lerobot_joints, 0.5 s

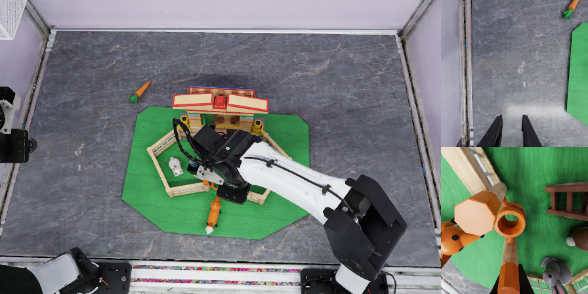R joints 51 106 78 -62 1 -23, 215 -46 60, 1 -2 -100, 96 -29 1, 11. L joints 30 75 73 -66 12 28, 266 415 196, 41 -1 -91, 1 -100 1, 22. Camera -1 -28 863, 38 3 -93, 3 -100 -2
{"right_j1.pos": 50.6, "right_j2.pos": 106.3, "right_j3.pos": 77.8, "right_j4.pos": -62.2, "right_j5.pos": 1.2, "right_j6.pos": -23.0, "right_grip.pos": 12, "left_j1.pos": 30.3, "left_j2.pos": 75.0, "left_j3.pos": 72.6, "left_j4.pos": -66.2, "left_j5.pos": 12.4, "left_j6.pos": 27.6, "left_grip.pos": 24}

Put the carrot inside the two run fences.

{"right_j1.pos": 50.6, "right_j2.pos": 106.3, "right_j3.pos": 77.7, "right_j4.pos": -61.5, "right_j5.pos": 0.9, "right_j6.pos": -23.0, "right_grip.pos": 24, "left_j1.pos": 30.3, "left_j2.pos": 75.0, "left_j3.pos": 72.6, "left_j4.pos": -66.2, "left_j5.pos": 12.4, "left_j6.pos": 27.6, "left_grip.pos": 24}
